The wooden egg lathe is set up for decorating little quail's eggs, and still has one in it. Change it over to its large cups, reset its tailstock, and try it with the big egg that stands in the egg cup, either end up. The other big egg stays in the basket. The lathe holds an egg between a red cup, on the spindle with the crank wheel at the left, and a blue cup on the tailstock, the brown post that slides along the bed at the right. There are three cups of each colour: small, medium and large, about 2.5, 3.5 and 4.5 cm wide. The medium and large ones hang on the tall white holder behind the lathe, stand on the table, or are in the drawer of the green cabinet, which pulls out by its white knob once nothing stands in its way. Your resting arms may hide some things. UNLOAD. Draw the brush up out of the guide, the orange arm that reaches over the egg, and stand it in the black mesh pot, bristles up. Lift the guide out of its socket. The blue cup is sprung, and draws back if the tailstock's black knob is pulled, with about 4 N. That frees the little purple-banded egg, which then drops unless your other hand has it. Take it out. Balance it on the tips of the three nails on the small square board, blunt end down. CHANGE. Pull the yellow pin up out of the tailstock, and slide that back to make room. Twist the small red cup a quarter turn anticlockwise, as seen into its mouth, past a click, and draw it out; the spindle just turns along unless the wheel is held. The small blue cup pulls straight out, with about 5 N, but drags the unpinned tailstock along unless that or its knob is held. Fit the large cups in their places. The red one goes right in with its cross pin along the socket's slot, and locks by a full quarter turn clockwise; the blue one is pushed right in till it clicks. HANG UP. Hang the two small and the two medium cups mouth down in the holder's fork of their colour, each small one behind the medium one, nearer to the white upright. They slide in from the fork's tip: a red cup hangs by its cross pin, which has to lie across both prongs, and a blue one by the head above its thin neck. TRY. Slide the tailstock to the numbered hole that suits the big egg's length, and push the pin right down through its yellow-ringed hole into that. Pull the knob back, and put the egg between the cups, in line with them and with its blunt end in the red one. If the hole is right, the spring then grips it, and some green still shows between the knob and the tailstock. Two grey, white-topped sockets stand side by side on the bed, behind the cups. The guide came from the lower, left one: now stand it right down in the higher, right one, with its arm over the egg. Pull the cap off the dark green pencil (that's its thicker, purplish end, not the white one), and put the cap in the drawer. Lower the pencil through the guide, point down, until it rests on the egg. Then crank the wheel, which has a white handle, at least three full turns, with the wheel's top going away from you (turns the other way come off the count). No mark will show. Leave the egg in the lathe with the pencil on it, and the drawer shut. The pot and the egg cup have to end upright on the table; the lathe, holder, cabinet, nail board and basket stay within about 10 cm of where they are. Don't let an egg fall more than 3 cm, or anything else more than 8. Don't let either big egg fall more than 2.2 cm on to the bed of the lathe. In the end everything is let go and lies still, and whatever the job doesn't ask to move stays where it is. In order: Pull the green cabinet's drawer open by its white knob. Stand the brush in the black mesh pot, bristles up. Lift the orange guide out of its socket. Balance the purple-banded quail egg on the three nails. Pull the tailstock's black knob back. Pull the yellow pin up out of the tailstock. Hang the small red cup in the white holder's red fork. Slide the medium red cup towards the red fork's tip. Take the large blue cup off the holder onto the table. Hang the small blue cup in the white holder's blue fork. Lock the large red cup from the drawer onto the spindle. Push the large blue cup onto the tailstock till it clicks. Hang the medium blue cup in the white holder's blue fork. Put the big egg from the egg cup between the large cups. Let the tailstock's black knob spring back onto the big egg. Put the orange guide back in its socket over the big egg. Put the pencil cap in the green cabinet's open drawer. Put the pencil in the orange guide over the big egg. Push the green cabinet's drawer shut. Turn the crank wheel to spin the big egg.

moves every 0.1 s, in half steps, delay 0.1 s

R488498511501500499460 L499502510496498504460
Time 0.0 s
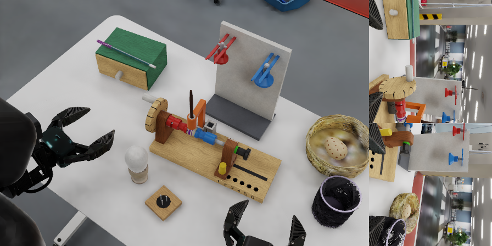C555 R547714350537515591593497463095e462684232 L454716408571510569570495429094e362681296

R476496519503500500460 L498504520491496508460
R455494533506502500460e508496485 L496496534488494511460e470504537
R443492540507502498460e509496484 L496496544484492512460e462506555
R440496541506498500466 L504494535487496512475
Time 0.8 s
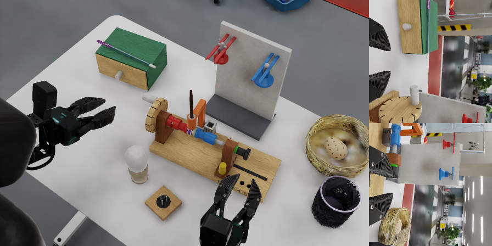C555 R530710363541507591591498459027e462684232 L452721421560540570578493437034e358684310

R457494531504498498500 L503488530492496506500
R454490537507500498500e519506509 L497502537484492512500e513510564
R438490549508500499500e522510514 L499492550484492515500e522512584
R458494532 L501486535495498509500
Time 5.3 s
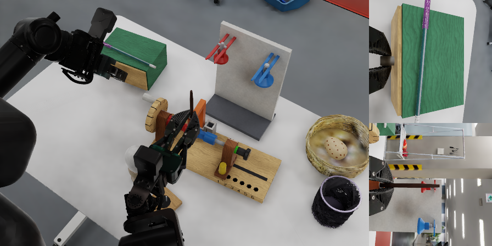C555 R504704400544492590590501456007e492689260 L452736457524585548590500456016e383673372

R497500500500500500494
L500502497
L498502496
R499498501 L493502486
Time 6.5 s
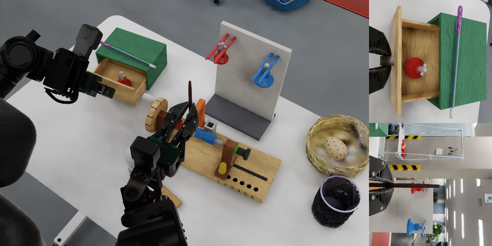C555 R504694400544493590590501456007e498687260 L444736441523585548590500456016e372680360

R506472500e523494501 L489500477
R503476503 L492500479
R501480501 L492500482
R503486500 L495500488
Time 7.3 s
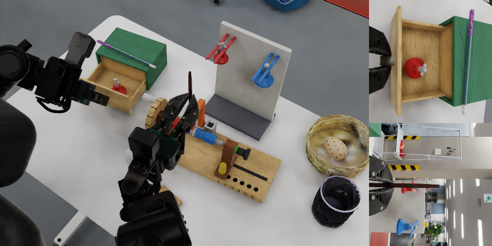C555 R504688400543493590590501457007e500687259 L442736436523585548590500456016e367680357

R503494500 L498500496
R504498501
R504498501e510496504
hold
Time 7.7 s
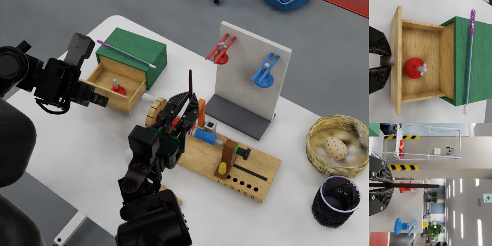C555 R504687400544493590590501456007e501686259 L442736435523585548590500456016e367680356

hold
hold
hold
R505502497496500496494 L501500499500500500515
R512502492490500494494 L501500499500500500515
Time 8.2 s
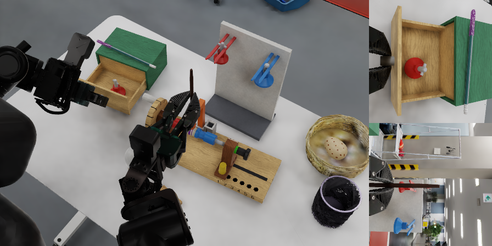C555 R504688400543493590590500456007e503686259 L442736435524585548590500456016e367680356

R529500485482498487494 L500500500500500500513
R540496482478498480494 L500498500500500500506
R548494479473498476494 L497486495
R547494477473498476494 L495474490
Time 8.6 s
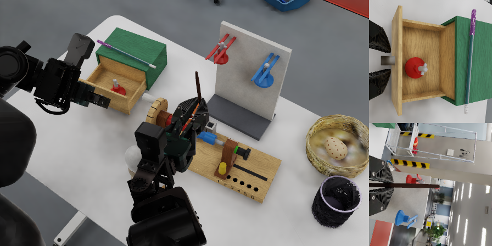C555 R511689396542504591589481459007e511682256 L441735435523585547590500456029e367680356

R547492477473498476494 L496452489
R544496477473498479494 L498436487e494492513
R530492487484498485494 L498446496e486486519
R529492488484498485494 L508448497504500498500
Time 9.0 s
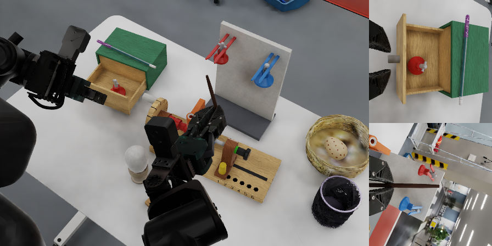C555 R519689392542514590586462465007e519677254 L440725432523585547590500456030e367680357

R532500485478498483494 L526442486504502498500
R532492488482498484494 L530444487505502497500
R529494488484498485494 L542456486507502495500e502494513
R532498485482498484494e519486503 L555464477510502495500e506498508
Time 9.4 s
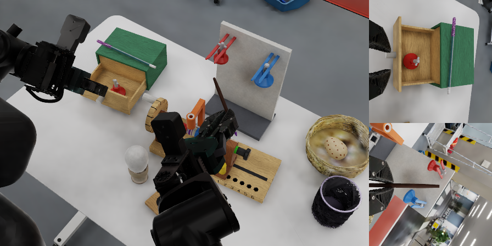C555 R525691389543524587581447474007e525673255 L447715429525582551590500456030e369680358

R532494485481498483494e517486505 L559466472511502496500
R532494485482498484494 L563468471511502494500
R532492488482498484494 L568468472509502492500
R534498485481500483494 L568470472509502492500
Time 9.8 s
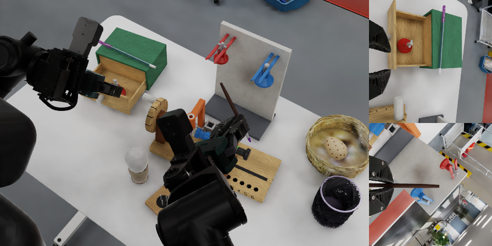C555 R532691385546531583574435484007e529670256 L459709423528578556589500455030e372681358

R517494493488498489494 L544480483507502495500e519502503
R517496493488498489494 L544482480507502495500e519502503
R525500487482498487494 L554478478511500496500
R532498485479498484494 L572474467511502494500
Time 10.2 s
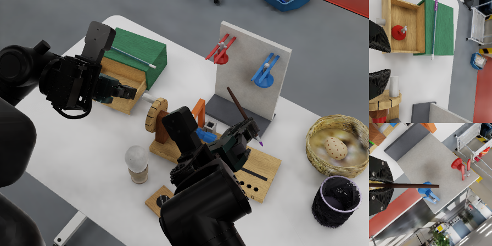C555 R536691383547536581569428491007e532666259 L467706420530574560589500455030e378682357

R532496485481498483494 L574480467511502494500
R530498487481498483494 L572488470511502494500
R530500487481498483494 L573492466508504494500
R532496485481498483494 L572496467510502495500
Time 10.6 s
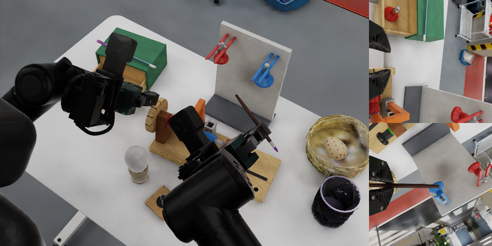C555 R542691380551542576561421503007e537661262 L480703414534568565589500454030e386684354

R533498484481498483494 L573498466511502494500
R533498487481498483494 L573504463508504494500
R521498492488500489494 L544504477505502497500
R525496490487500488494 L547502483505500497500
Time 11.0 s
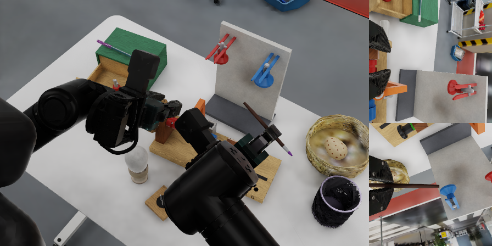C555 R548692377554545571552416514007e541654266 L493703408537562569588500453030e393685351

R532500485479498484494e529442528 L561504482510500495500e530494505
R533496487481498483494e533426532 L565504475508504497500e530492508
R546492484477500477494 L552512492507504498500
R550498480470498476494 L550516510505500497500
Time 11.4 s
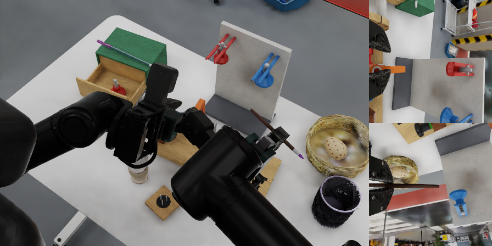C555 R552693374558550564543414527007e546642272 L504704405539557572588500452030e397684351

R557494478470498474494 L532520515
R553494480470498474494 L519516514e509488524
R551498478467498474494e501408554 L507506514e500488527
R553492480469496472494 L502500510
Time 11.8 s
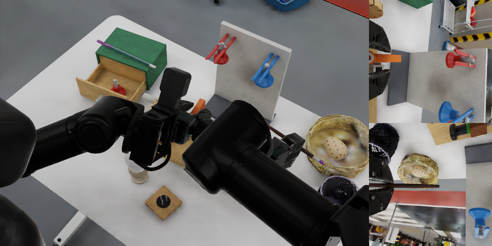C555 R563694369566553553529417547007e548625281 L508708408539556573588500453030e400683353

R553494480469496472494
R550498477469496472494
R550498477469498472494
R550498477467498474494 Le494492519
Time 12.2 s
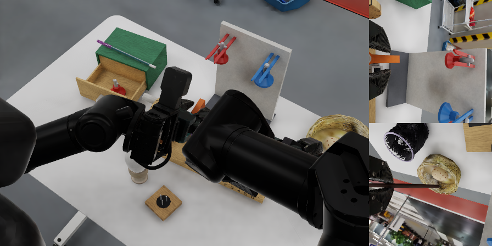C555 R572694364575551543513425565007e545612292 L508707408539556573588500453030e400682355

R550496480467498474494 Le494492522
R550494480469496472494
R550498477467496474494e453460560
R550496477467496474494e446464564
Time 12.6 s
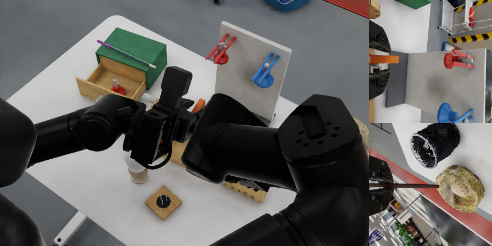C555 R581695359582547533501441581007e538606302 L508707408539556573588500453030e400682357

R550490480470496474494
R541494483475498478494
R532496488481498483494 Le494492516
R524502494485498487494 Le495492517
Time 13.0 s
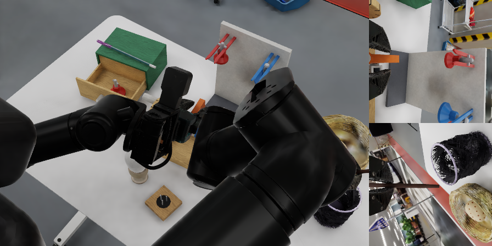C555 R589694356588539526492457590007e530603311 L508707408539557573588500453030e400681357

R518508492488498489494e473508527
R514510493491498492494e476510524
R512506495491498492494
R510504495494500495494
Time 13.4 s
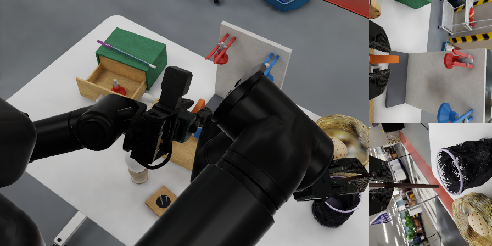C555 R593696354590536524489465593007e526604315 L508707408539556573588500453030e399681359

R506508500
R504510501497500497494
R504512498
R500508500 Le496494510
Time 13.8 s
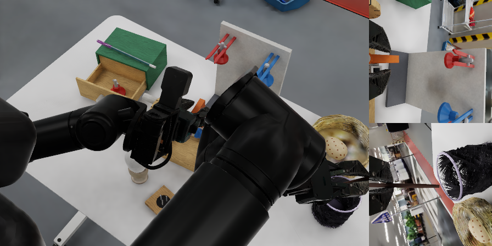C555 R593698354591535523489467594007e525606317 L508707408539556573588500453030e399680359

R501502501 Le496496510
hold
hold
hold
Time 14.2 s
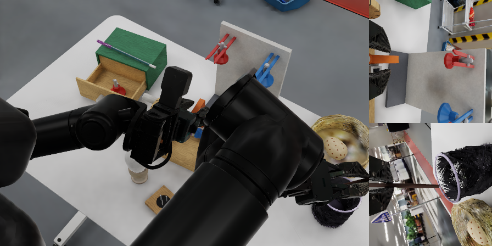C555 R594698354591535523489467594007e525608317 L508707408539556573588500453030e399680360

hold
R500510503 L502506507
R500520503 L504512514
R499542504 L507516522
R500556506 L510518528
R500566503 L509514524
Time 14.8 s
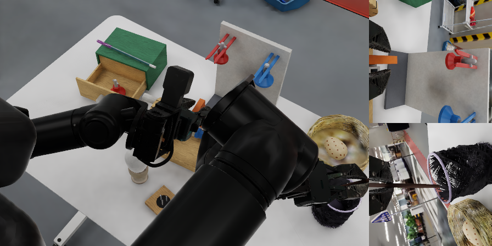C555 R594706355591535524488467594007e524615318 L510711413539556573588500453030e400679361

R500566500 L508508515
R499556499e502558491 L506502505500502500470e500492516
R499544499e505548488 L504498501500502500470e497492516
R502528494 L500498503500500500478
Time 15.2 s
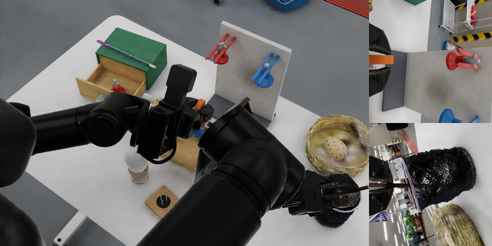C555 R593716356591535524488467594007e523624318 L511712413539557572588500452014e400678362

R501514496 L499498504501500499487
R501504499500500500524 L497496503501500499487
R501502499500500500524 L499496501500500500487
R500498497500500500520 L499488501
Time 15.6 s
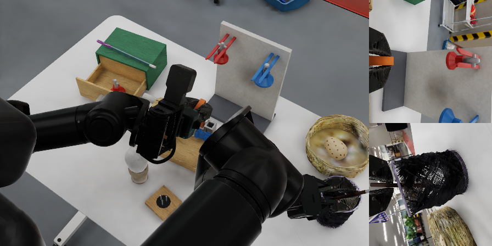C555 R594717356591535524488467594021e524626317 L511712413540557572588500452014e400678363

R497498497500500500509 L499478501
R481486494 L500466503
R468474491 L502452504
R452458487 L506434508504500496490e504484522
